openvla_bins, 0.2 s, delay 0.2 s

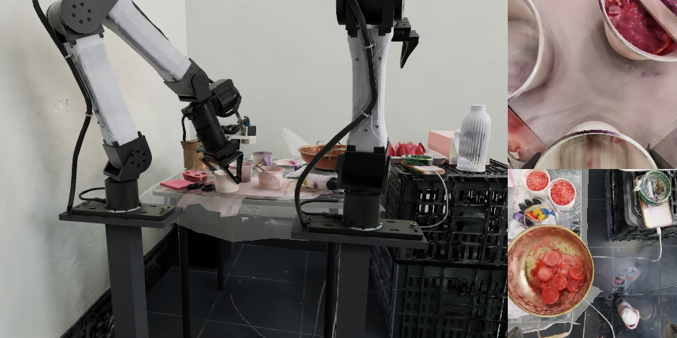R 286 -242 851, 10 77 63, 98 2 -19, 92. L -61 17 916, 34 84 42, 59 16 -79, 67. Camera 248, 0 -98 -21

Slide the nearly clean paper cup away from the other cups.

128 128 128 128 128 128 255 131 127 129 130 128 125 175
